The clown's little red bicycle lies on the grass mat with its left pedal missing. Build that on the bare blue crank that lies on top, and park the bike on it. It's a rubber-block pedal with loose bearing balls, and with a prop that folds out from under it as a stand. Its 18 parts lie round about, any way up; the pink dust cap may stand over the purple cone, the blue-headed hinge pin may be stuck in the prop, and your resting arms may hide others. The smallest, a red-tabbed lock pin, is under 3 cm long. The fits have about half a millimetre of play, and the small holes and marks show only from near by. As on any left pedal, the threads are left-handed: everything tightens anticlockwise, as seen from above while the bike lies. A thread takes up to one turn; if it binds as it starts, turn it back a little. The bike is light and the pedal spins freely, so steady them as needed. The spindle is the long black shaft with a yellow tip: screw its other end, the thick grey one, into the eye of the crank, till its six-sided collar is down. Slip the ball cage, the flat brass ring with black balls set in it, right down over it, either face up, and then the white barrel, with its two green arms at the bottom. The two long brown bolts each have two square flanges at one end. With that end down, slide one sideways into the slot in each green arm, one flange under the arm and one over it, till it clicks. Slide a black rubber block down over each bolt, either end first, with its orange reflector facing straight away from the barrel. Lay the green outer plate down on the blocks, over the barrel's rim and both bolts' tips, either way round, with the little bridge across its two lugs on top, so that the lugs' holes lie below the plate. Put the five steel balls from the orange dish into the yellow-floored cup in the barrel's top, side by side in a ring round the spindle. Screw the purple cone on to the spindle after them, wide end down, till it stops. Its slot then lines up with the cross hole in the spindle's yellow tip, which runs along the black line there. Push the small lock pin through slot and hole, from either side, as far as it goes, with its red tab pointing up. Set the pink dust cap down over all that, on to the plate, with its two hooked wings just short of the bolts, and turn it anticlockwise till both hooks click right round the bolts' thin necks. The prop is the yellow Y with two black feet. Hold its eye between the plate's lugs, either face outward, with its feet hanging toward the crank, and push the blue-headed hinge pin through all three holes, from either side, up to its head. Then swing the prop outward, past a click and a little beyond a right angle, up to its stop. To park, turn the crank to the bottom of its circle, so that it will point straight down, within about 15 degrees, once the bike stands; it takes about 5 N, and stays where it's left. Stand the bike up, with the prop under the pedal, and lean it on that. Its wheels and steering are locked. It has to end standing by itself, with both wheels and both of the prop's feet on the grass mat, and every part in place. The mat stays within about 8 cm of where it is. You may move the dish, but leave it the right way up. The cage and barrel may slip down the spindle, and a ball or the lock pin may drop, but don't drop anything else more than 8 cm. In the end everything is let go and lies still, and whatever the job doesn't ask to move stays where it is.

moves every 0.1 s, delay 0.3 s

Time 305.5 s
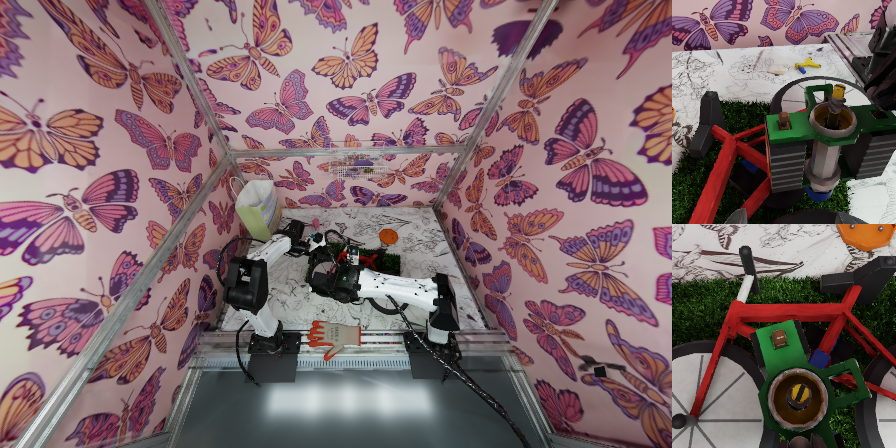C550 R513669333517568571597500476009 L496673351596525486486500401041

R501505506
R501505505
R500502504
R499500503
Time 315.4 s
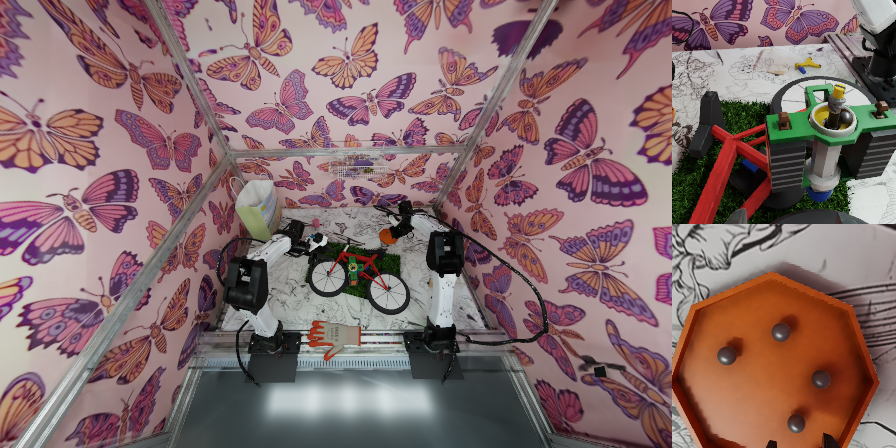C550 R577713405488595527590499543019 L496673351596525486486500401041

R499515496
R499514495
R500512495497500500500
R500510494497500500500
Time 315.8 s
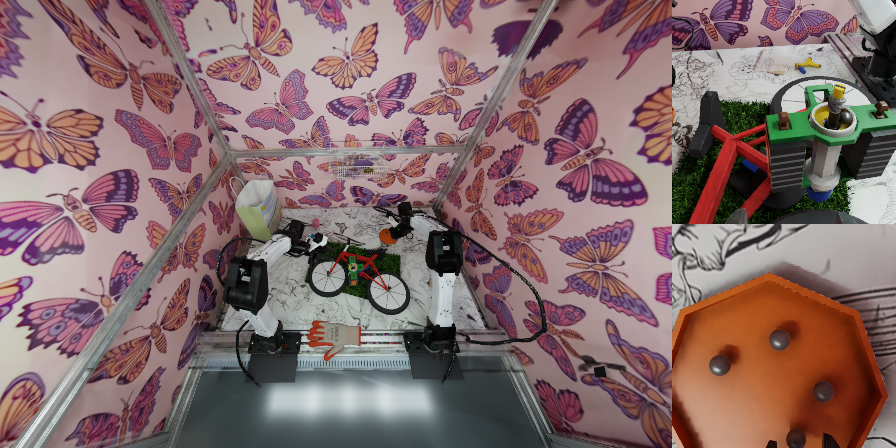C550 R577716406487595527590500544019 L496673351596525486486500401041

R500508494
R500505495
R500504495
R500504495
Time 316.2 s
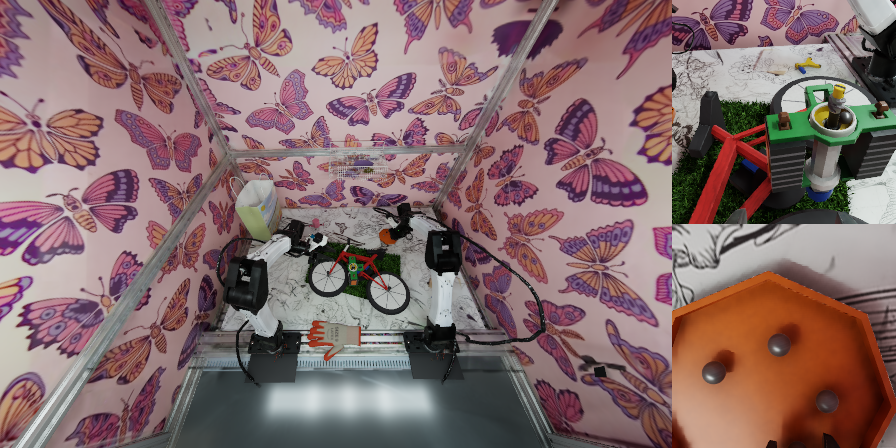C550 R577718406487596526590500544019 L496673351596525486486500401041

R500504495
R500504495
R500503496
R500501498
hold
R500501498
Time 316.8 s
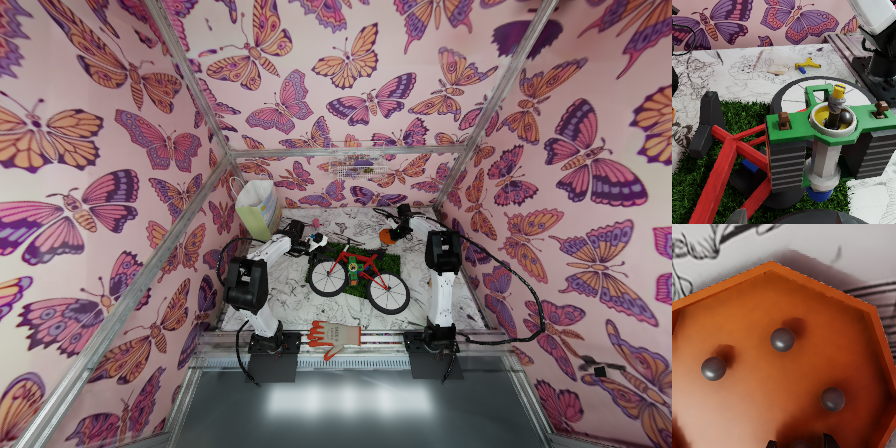C550 R577719405487596525590501544019 L496673351596525486486500401041

R500501498
R500501498
hold
R500501498
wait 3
R500501498499500499488
R500501498499500499488
R500501499499500499494
hold
hold
